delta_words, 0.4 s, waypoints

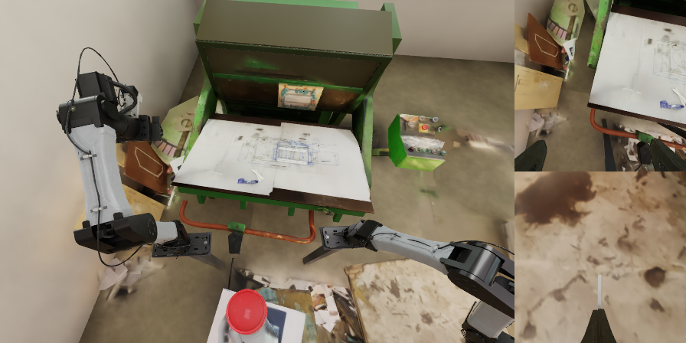R 633 883 -238, 14 71 -69, -98 0 -20, 1. L -345 542 412, -2 88 48, 100 0 5, 92. Camera 1021, -1 89 46, 100 1 0

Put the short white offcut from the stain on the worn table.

R left 3 down 33 near 70 tipaway 1 cw 6 tipleft 1 close 1 L right 0
